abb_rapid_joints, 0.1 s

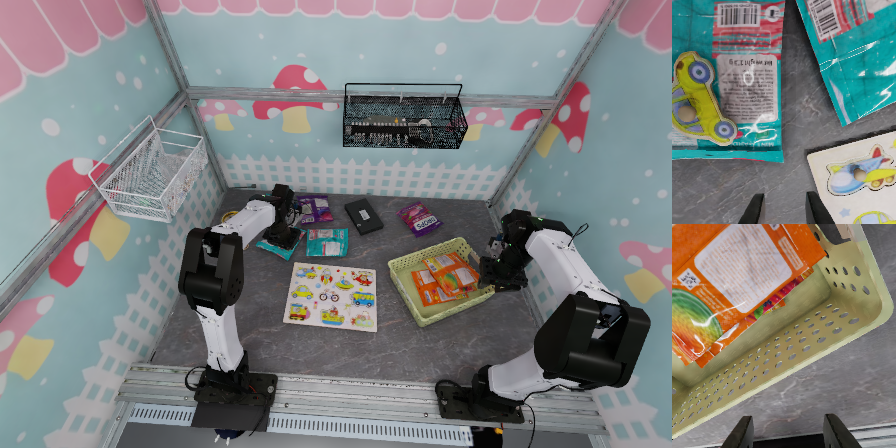R joints -11 89 74 -76 0 -1, 261 -354 144, -2 0 -100, -17 -98 1, 43. L joints -9 110 84 -52 1 10, 402 236 86, 20 -6 -98, -32 -95 -1, 24. Camera -117 55 833, 64 3 -77, 6 -100 1
T_ROB_R: MoveAbsJ [-10.8,88.8,74.0,-75.6,0.0,-0.6], vmax, fine, tool0;
T_ROB_R: g_MoveTo 43.4;
T_ROB_L: MoveAbsJ [-9.4,109.7,84.4,-52.4,1.3,9.6], vmax, fine, tool0;
T_ROB_L: g_MoveTo 24.5;

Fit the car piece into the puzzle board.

T_ROB_R: g_MoveTo 44.1;
T_ROB_L: MoveAbsJ [-2.3,120.4,102.4,-60.2,2.7,18.1], vmax, fine, tool0;
